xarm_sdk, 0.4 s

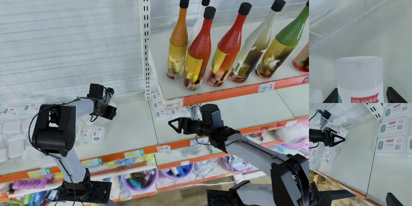R 285 -57 138, 39 76 -52, 40 -65 -64, 73. L 384 285 20, 40 -13 -91, -29 -96 1, 64. Camera -112 27 885, 55 2 -83, 7 -100 2
right.set_servo_cartesian([284.8, -56.9, 138.4, -129.2, -34.0, -2.7])
right.set_gripper_position(660)
left.set_servo_cartesian([383.8, 284.7, 20.4, 179.4, -24.7, -16.5])
left.set_gripper_position(574)

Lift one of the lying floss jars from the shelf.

right.set_servo_cartesian([292.9, 5.9, 156.6, -116.7, -31.3, -2.5])
right.set_gripper_position(650)
left.set_servo_cartesian([387.2, 286.5, 21.6, 179.6, -25.0, -16.0])
left.set_gripper_position(27)
